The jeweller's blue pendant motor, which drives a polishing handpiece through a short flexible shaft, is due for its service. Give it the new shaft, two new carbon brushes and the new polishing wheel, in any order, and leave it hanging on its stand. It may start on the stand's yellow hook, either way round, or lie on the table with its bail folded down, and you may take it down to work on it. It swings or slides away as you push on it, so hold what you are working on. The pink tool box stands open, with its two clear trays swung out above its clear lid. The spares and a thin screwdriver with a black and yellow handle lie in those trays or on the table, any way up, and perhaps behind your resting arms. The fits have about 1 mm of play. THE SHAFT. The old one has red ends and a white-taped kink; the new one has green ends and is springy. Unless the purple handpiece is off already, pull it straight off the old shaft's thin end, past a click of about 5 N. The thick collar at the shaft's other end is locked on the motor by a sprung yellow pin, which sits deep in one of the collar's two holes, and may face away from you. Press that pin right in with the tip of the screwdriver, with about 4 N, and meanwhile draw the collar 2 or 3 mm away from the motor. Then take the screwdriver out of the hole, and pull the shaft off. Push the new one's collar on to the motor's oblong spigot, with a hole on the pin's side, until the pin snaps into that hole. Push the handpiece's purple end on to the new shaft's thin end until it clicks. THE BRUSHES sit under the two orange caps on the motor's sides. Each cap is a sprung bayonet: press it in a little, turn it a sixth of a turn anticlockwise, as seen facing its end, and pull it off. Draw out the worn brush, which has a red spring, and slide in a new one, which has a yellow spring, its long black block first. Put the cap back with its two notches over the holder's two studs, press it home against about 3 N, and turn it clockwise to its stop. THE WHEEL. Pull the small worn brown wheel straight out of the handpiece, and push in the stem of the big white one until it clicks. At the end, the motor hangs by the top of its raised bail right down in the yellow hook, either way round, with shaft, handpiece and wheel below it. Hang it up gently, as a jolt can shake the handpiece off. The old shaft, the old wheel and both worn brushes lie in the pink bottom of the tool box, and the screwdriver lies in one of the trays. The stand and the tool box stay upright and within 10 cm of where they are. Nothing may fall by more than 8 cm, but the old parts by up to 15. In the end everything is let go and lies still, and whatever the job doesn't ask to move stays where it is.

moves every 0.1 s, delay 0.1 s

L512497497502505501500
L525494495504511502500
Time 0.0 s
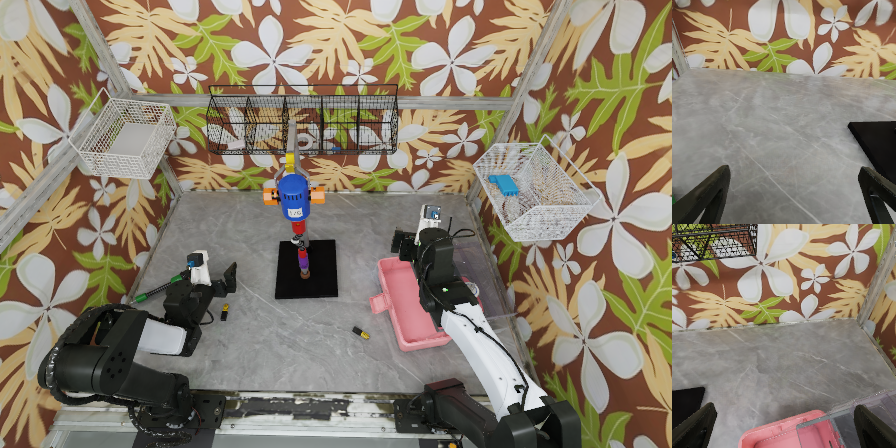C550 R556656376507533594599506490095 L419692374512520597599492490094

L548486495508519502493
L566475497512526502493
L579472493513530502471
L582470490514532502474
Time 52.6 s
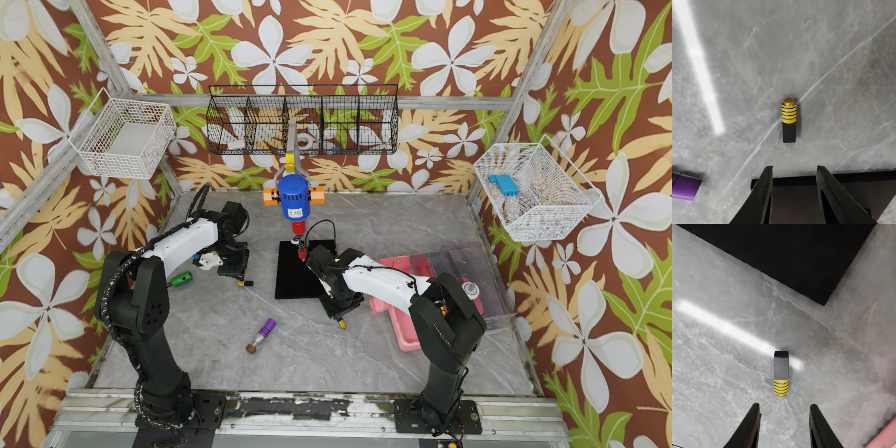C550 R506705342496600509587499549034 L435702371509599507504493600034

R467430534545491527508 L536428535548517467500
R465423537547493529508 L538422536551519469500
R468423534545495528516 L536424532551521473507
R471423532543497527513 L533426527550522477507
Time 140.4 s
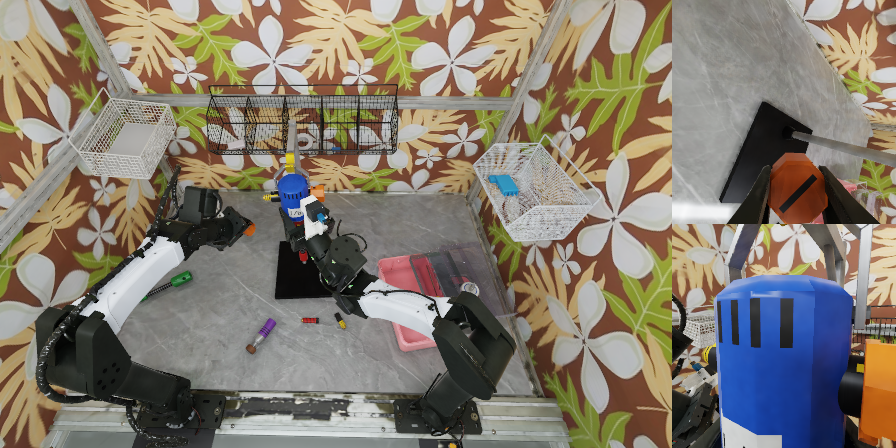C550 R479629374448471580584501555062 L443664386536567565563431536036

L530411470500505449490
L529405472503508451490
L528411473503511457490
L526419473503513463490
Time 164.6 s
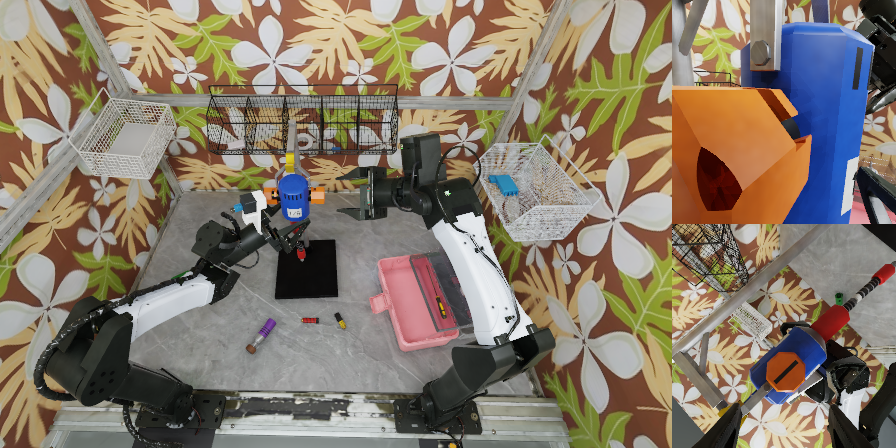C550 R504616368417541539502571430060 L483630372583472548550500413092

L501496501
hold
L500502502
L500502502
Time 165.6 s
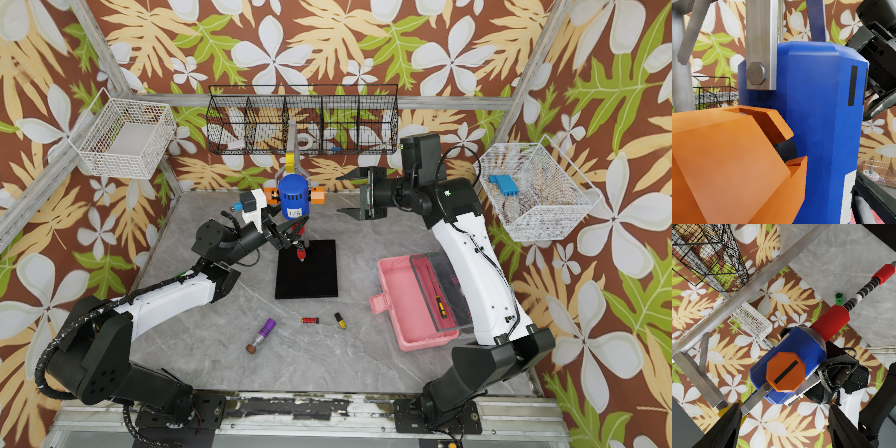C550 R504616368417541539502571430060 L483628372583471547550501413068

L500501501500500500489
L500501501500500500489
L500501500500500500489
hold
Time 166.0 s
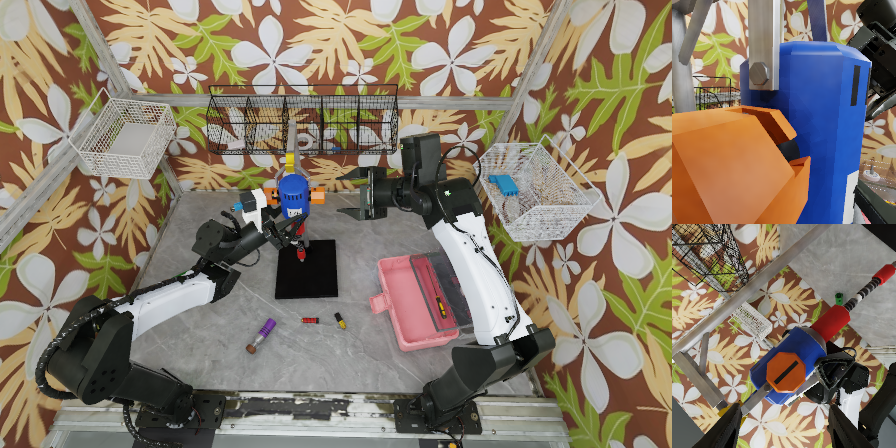C550 R504616368417541539502571430060 L483628372583471547550501413062

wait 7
R494499504500503503500
R487498508501506505500
R481506513500506504500
R478509513499504503500
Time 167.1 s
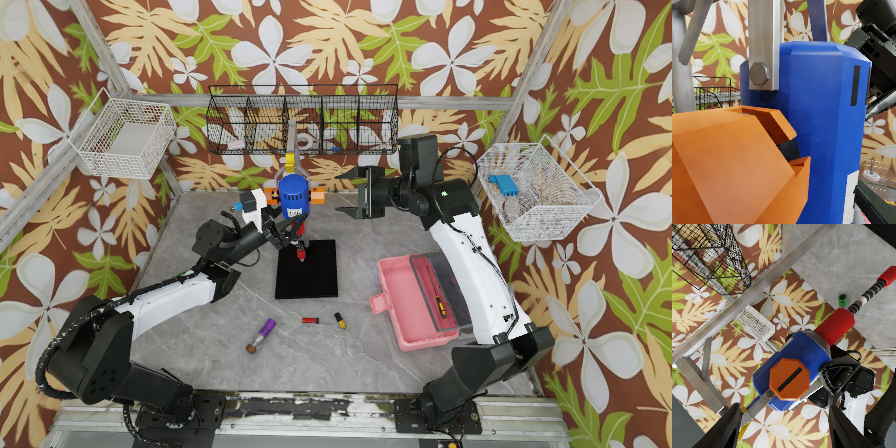C550 R502618369418541541500571429060 L483628372583471547550501413062

R482506512500504503500
R483508513500503502500
R483512511
R485510509
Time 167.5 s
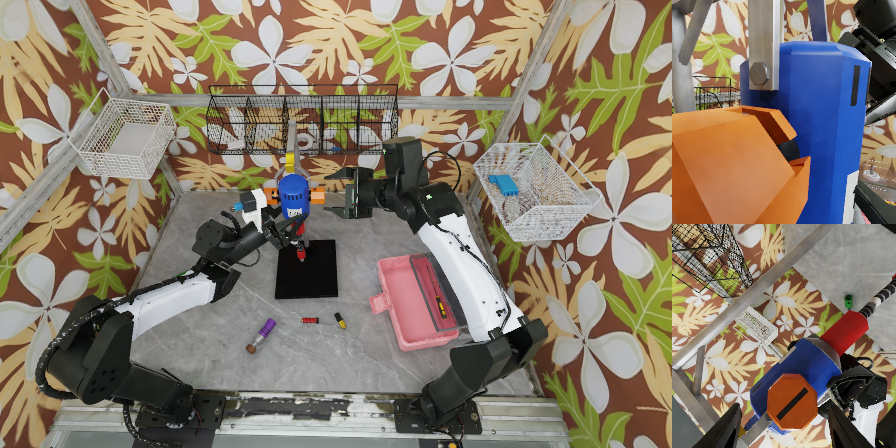C550 R498619371418539543497571429060 L483628372583471547550501413062

R487510507499501501500
R489508506
R490508505499500501500
R493504500
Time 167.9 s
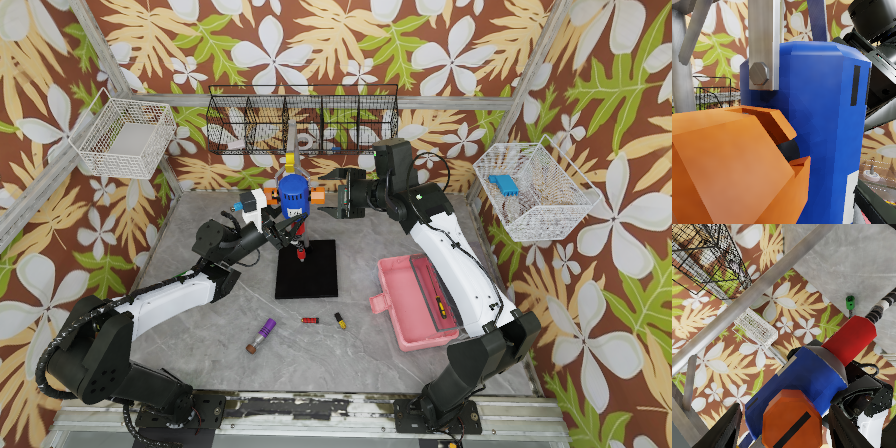C550 R494621373419539543497571429060 L483628372583471547550501413062

R497500496499498501500
R498499495
R498499495
R498499495
R498499495
R498499495
R498499496
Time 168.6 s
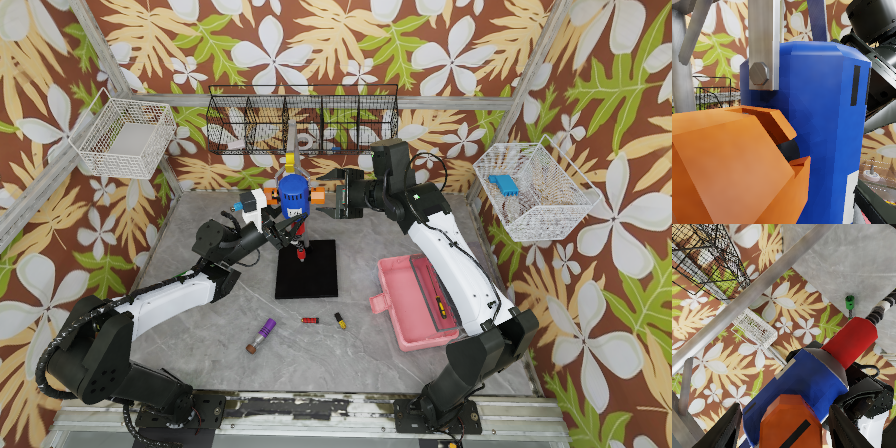C550 R493622374419540542497570429060 L483628372583471547550501413062

R499499496
R499499497
R499500497
R499500497
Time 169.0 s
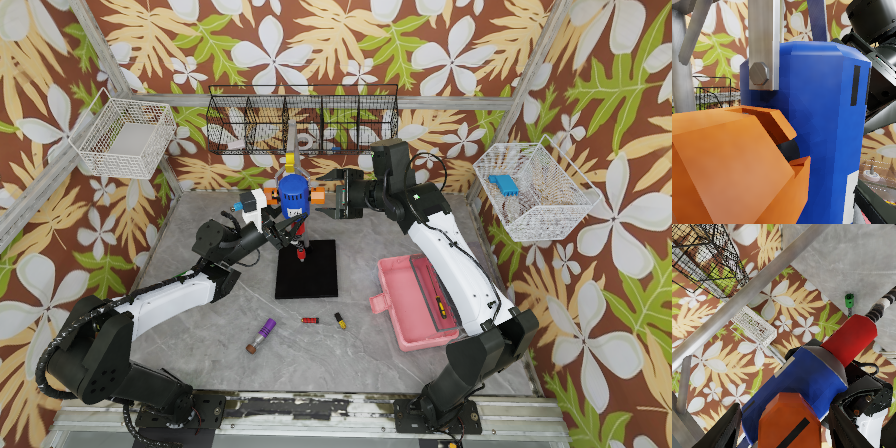C550 R493621373418539541498570429060 L483628372583471547550501413062

R500500498
R500500498
R500500497
R500500498
R500500498
R500500498
R500500498
R500500498
R498499496499499503500
R496499494499499505500
R497498496499499504500
R498493497501500503500
R499489499503500503500
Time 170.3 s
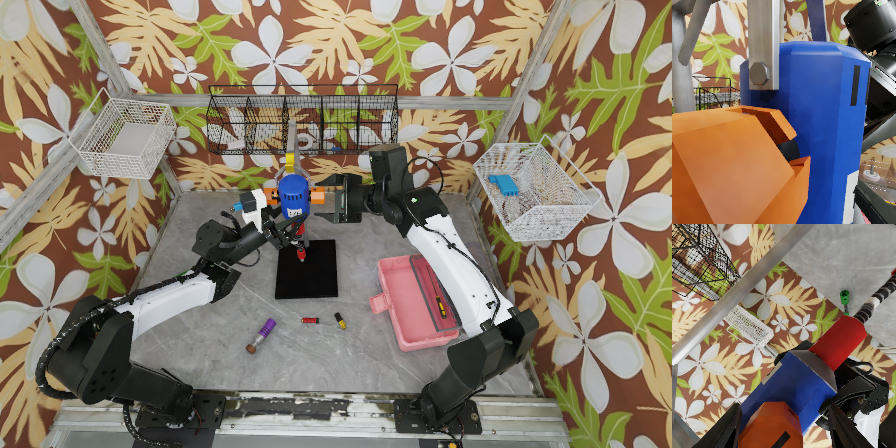C550 R492624372417540539497567426060 L483628372583471547550501413062

R500490499503500502500
R500490499503500502500
R500491499503500502500
R500491499503500502500
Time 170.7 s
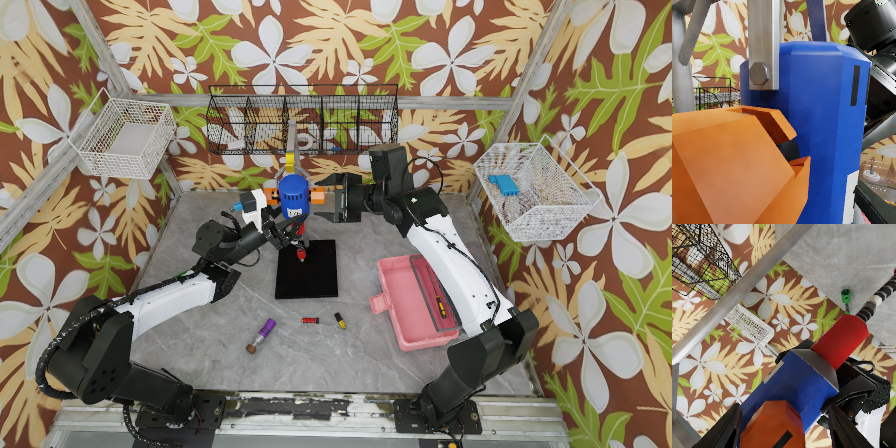C550 R492624372417539539497567426060 L483628372583470547550501413062

R500491499503500502500
R500491499503500502500
R500491499503500502500
R500492498
R500494499
R500495499
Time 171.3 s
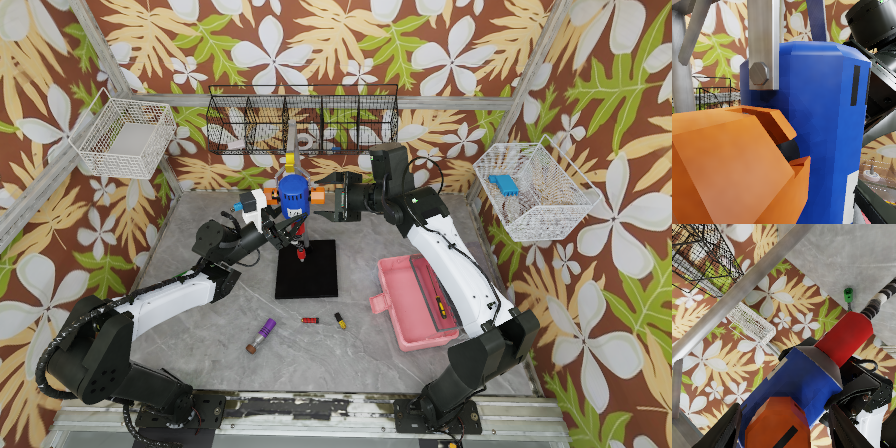C550 R492623372416538540496568427060 L483628372583470547550501413062

R500496499
R500496499
R500496499
R500497499
R500497499
R500497499
R500497499
R500497499
R500497499
R500497499
R500498499
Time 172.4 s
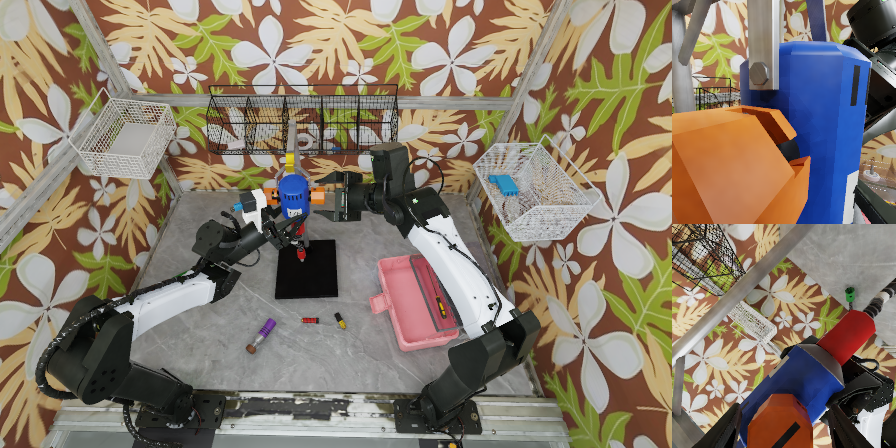C550 R492622372416537540496569427060 L483628372583470547550501413062

hold
hold
hold
hold
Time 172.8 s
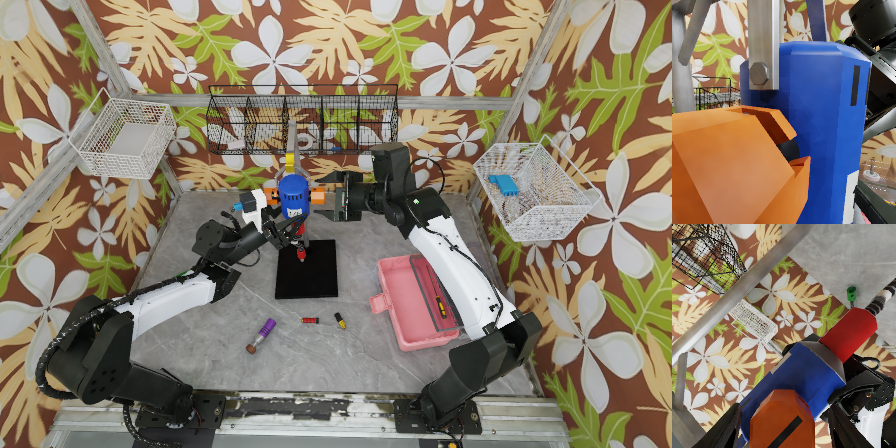C550 R492622372416537540496569428060 L483628372583470547550501413062

R500500500500500500465
R500500500500500499465
R500500500500500499480
R500500500500500500489
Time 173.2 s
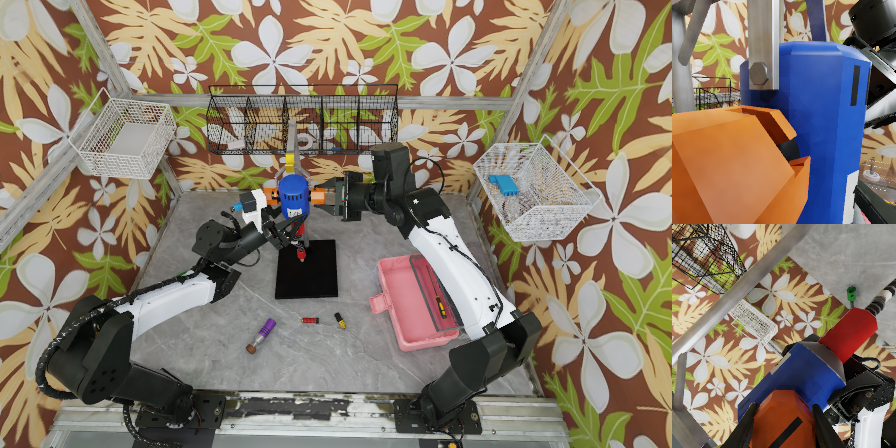C550 R492622372416537540496569428036 L483628372583470547550501413062

R500500500500500500489
R500500500500500499489
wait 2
R495496498502497501490 L506505497499503502490
R489492495503495502490 L511509493498506503490
R489488496514496503490 L511509494498505503490
R490483498524497504490 L510509494498505503490
R491482498532498504490 L510508495498505503490
R493480498535499504490 L510508495498505503490
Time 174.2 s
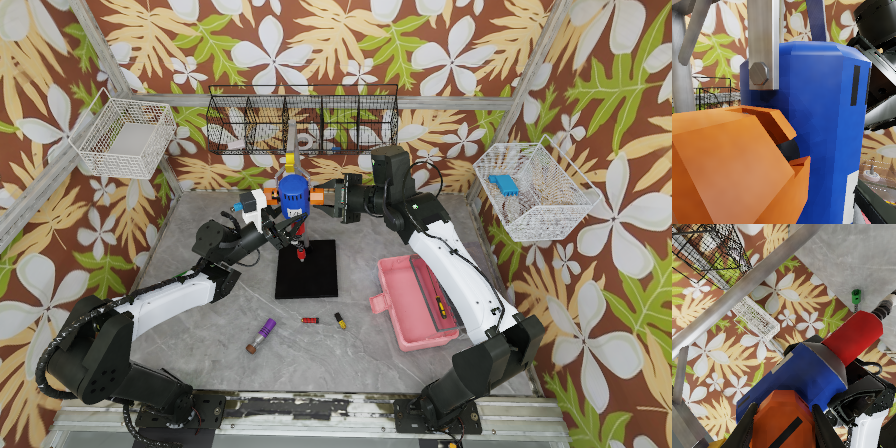C550 R492622372416532543495575434036 L483628372583470547550501413062

R493480497537499504490 L510508495498505503490
R493480496537500504490 L510508495498505503490
R494480495537500504490 L510508495498505503490
R494481494537500503490 L510508495498504503490
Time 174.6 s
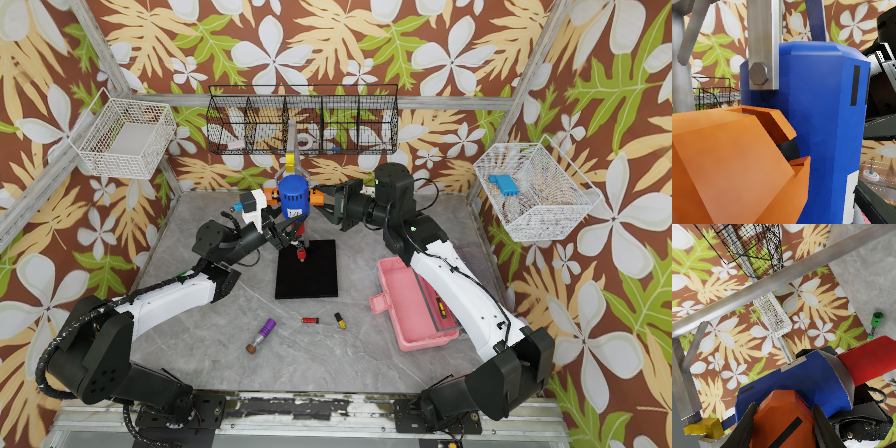C550 R492621372417518553493591459036 L483628372583470547550501413062

R495482493536499503490 L509508496498504503490
R495482492536499503490 L509508496498504503490
R495483492536499502490 L508508496498504503490
R495484491536500502490 L508508497498504503490
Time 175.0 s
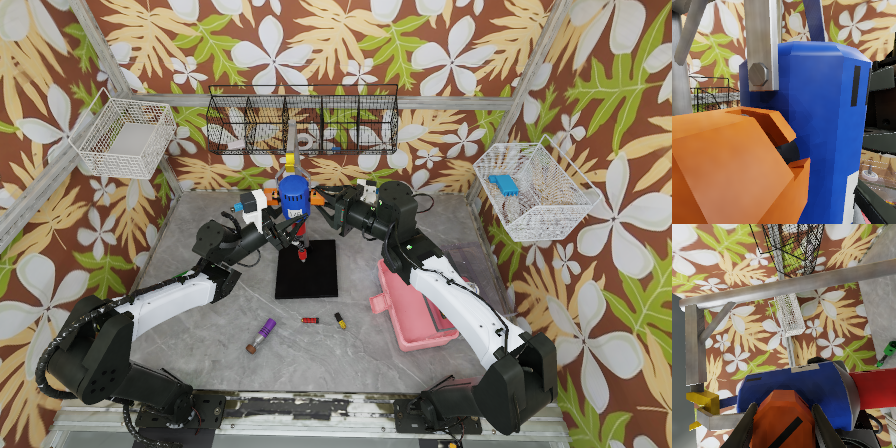C550 R492620372418501558493599487036 L484628371583470547549501413062

R494490493534500501490 L508508497498503503490
R493495496532500501490 L508508497498503503490
R492498494531499500490 L507508497498503503490
R491501494530497500490 L507508498498503503490
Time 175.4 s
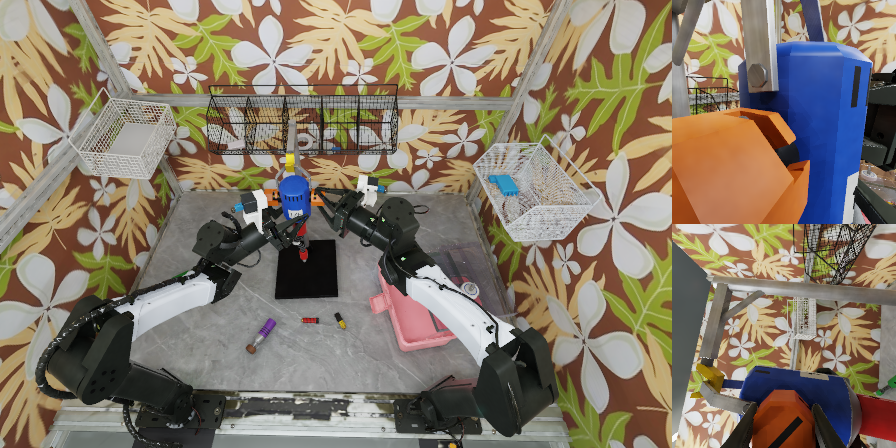C550 R493619371420485558493598516036 L484628371584470546549501413062

R490506495523497499490 L506508498498503503490
R490510497517497497490 L507508498498503503490
R489512497510496496490 L507508498498503503490
R489514498507496495490 L507508497497504502490
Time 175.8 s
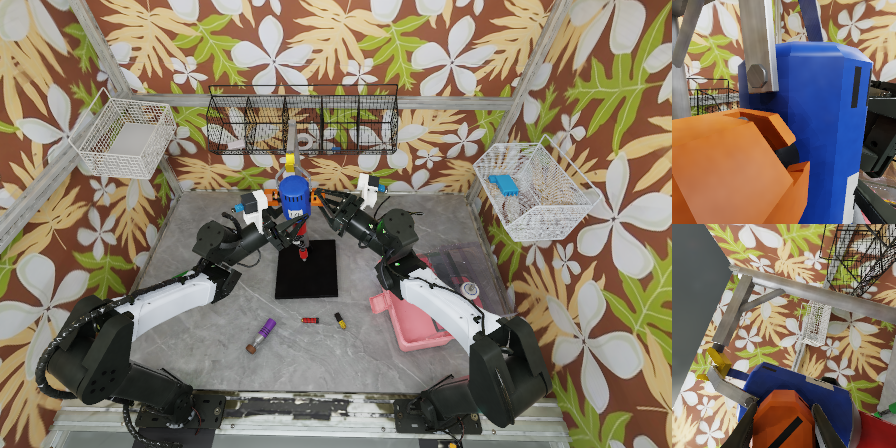C550 R493619371421474555492594533036 L484628371583470547549502413062

R496506502500500496490 L501504501497501501490
R504499507494503498490 L496500505498498499490
R508498509491504498490 L493497506498497498490
R511497511489505498490 L490495508499495497490
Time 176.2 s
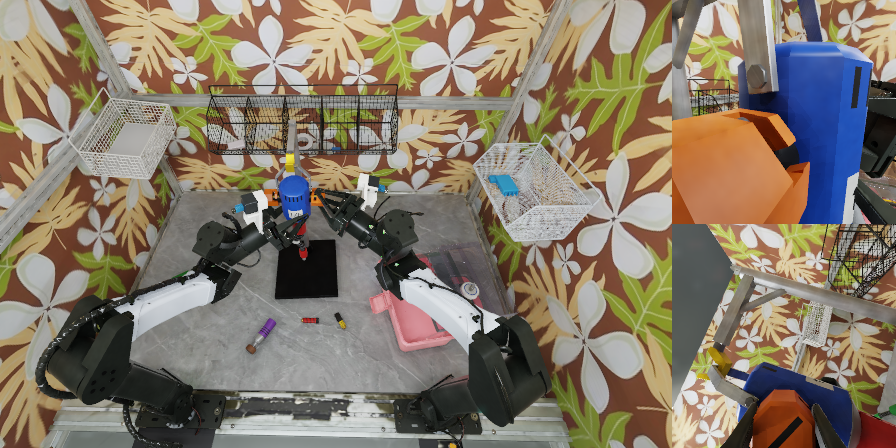C550 R493619371421474555492594533036 L484628371583470547550503413062

R510497509490503499490 L490495508499495497490
R508497507491502499490 L490495508499496498490
R507497505492501500490 L491495507499496498490
R507496505492501500490 L491495507499496498490
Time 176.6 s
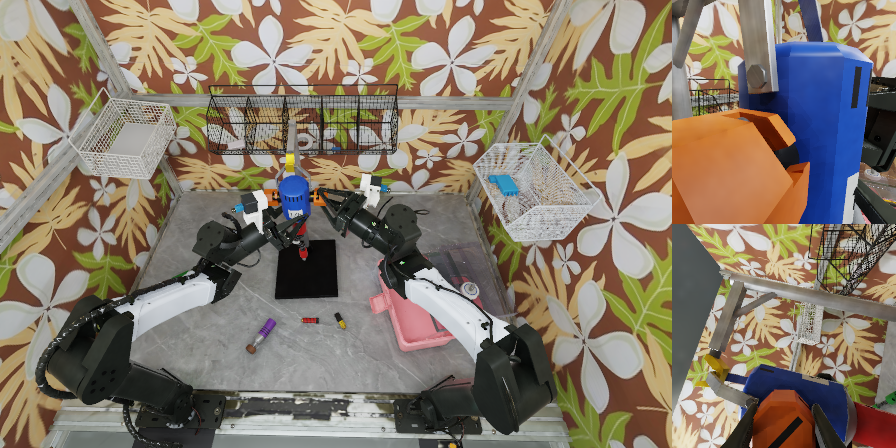C550 R494619372421480557493597525036 L484628371583470547550503413062

R507494505494501500490 L492495506499496498490
R508492505496502501490 L491495506499496498490
R508494505504503501490 L491495507499496498490
R508496505510503501490 L491495507499496498490
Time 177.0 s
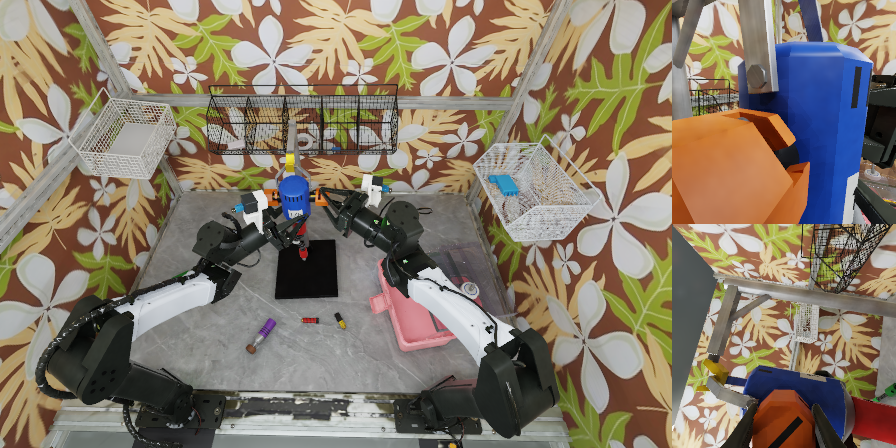C550 R495620372420483558493598519036 L484628371583470547550503413062

R508499507513504500490 L491495507499496498490
R508503508513504500490 L491495506499496498490
R506503507510503499490 L492496506499497498490
R505505506506502499490 L495497504
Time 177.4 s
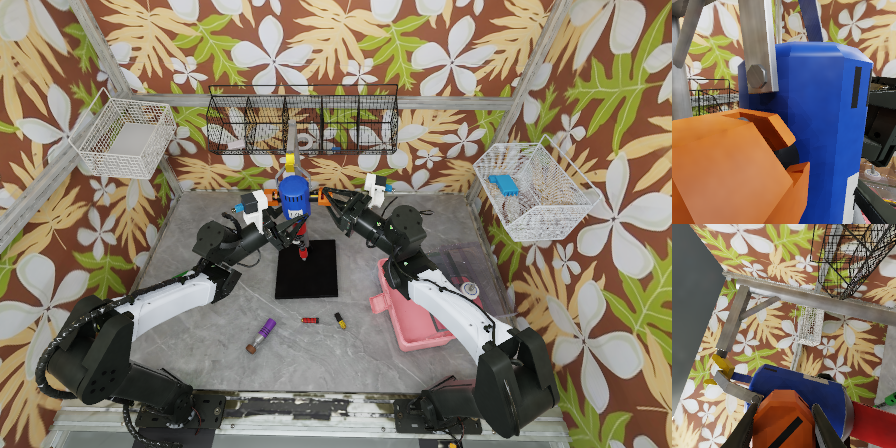C550 R497619371421478557493596528036 L484628371583470547550503413062

R503500503500500499490 L497499503499499499490
R503497502494498499490 L500500501498500500490
R501501503494499499490 L499500502
R501502504496500499490 L498500503
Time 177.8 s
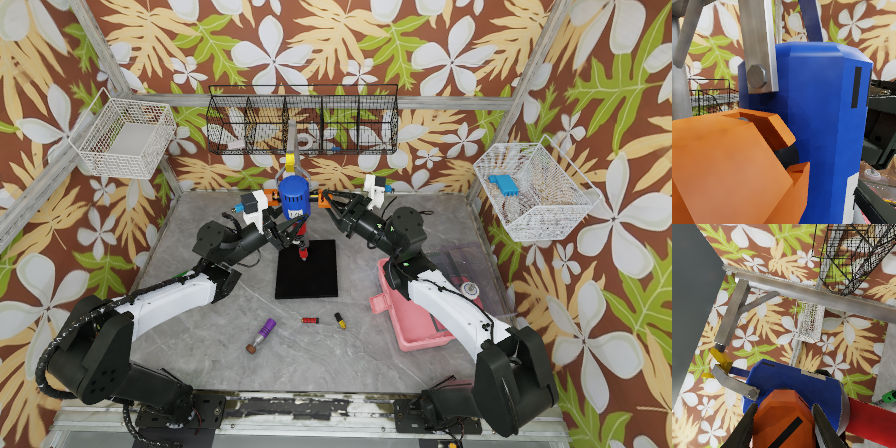C550 R496620371419479555494596527036 L484628371583470547550503413062

R502499504 L497500503
R503499505 L497500504
R503499505 L497500504
R503499505 L497500504
R503499506 L497500504
R503499506 L497500504
R503499506 L497500503
R503499506 L498500502
R504499506
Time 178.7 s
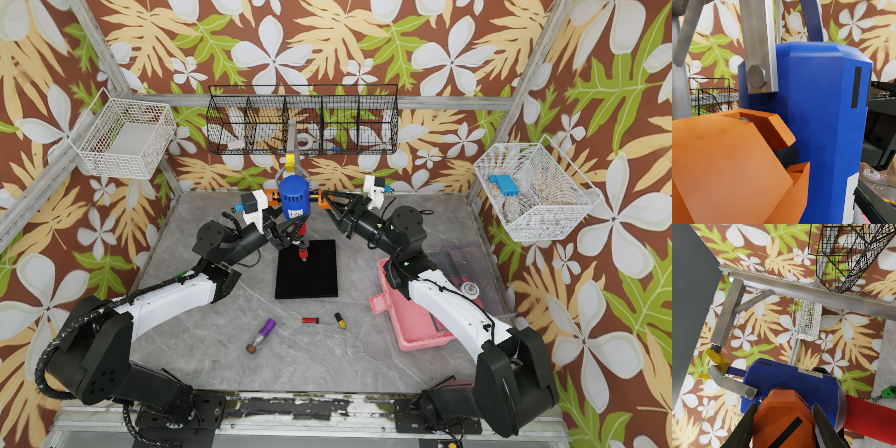C550 R496621371419480555494596526036 L484628371583471547550502413062

R503499505
R502499504
R501499503
R501498503
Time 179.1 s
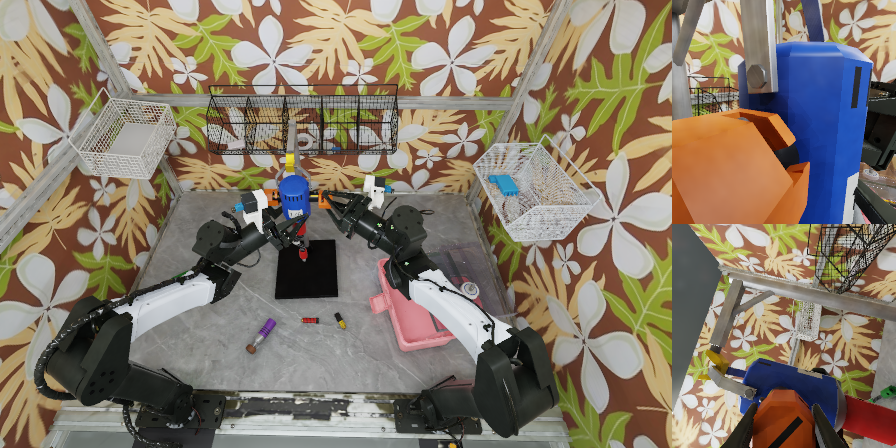C550 R496621371419480555494596526036 L484628371583471547550502413062

R501498503
R501498503
R501498503
R501498503
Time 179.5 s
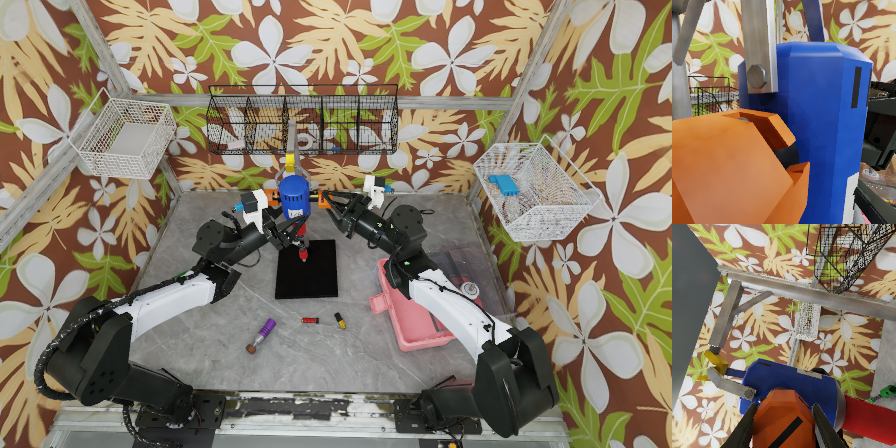C550 R496621371419481555494597525036 L484628371583471547550501413062

R501498502
R501499502
hold
hold
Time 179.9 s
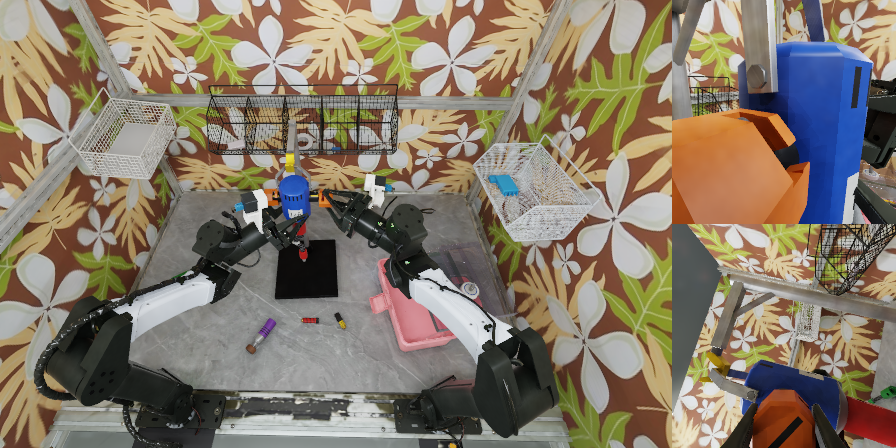C550 R497620371419481556494597525036 L484628371583471547550501413062

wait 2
R508500498501499500490
R517500496502498501490
R521512500500500496490
R519523501498502491490
R514533511498507484490
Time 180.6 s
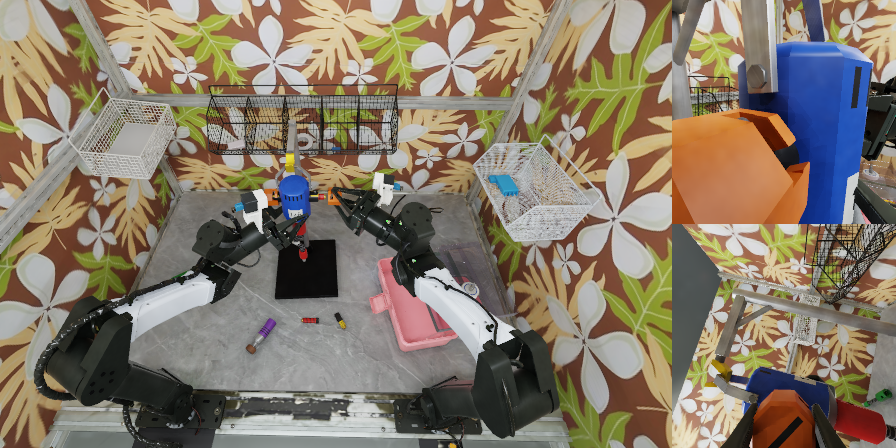C550 R502621373420482557496597525036 L484628371583471547550501413062

R512542522498512478490
R512560530497514470490
R514571536496515464490
R516582539495513458490
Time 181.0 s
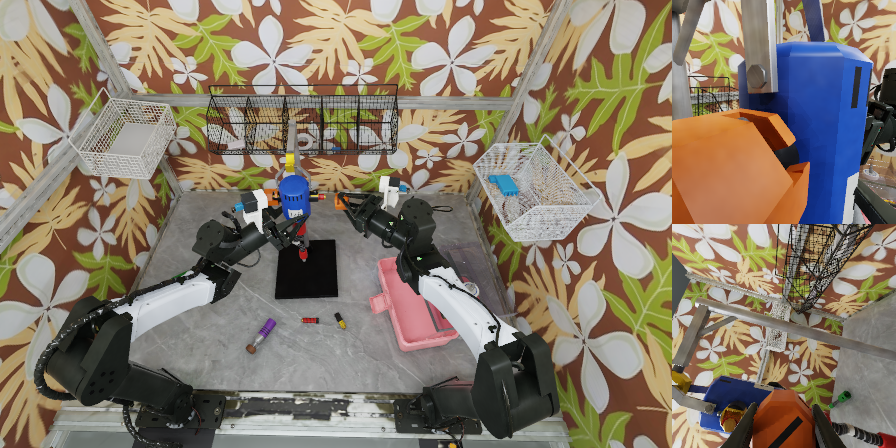C550 R506631379424498565517596522036 L484628371583471547550501413062

R518589538494512454490
R519590535495508451490
R520589531495504450490
R521588528495499448490
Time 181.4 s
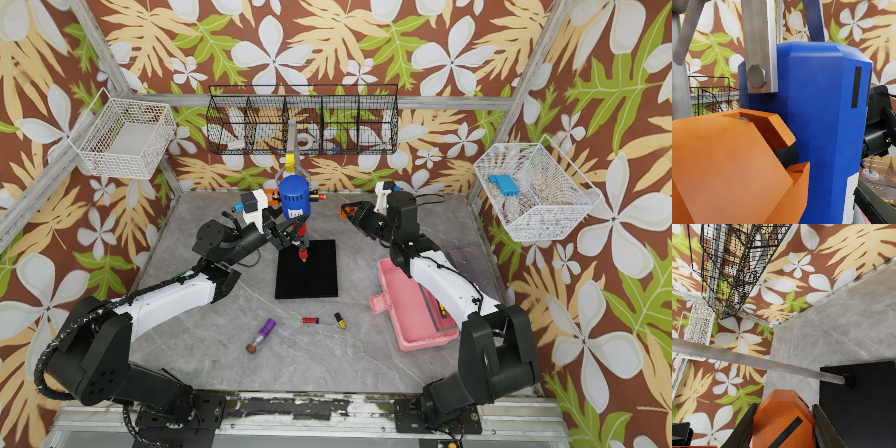C550 R511655391438532571556582512036 L484628371583471547550501413062

R522587525495496447490
R523585522494492447490
R524582519494490448490
R522574516493488453490
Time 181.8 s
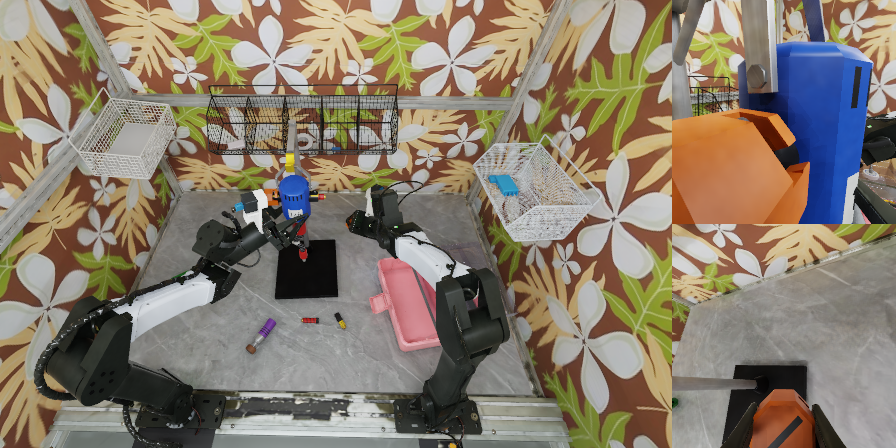C550 R517680401460562567588547509036 L484628371583471547550501413062

R519566512493487458490
R514554508494487466490
R511545505494488472490
R507534501495491480490
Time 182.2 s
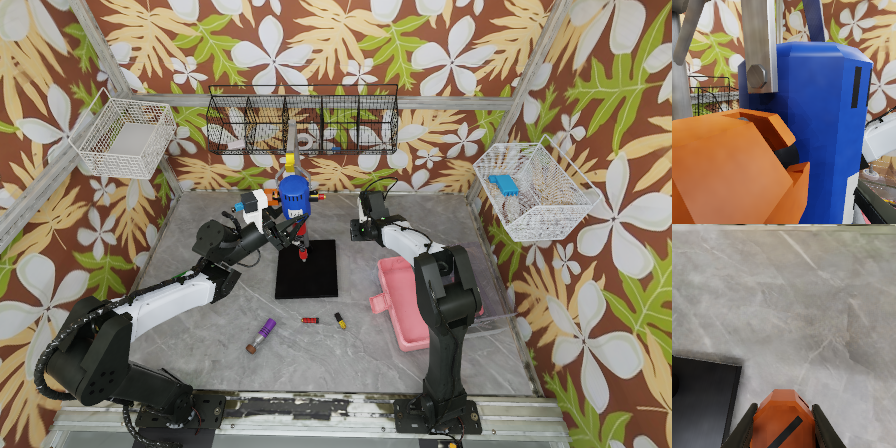C550 R522697407478577560598515516036 L484628371583471547550501413062

R504526499495494485490
R501515498498496492490
R498507499500498497490
R497506498
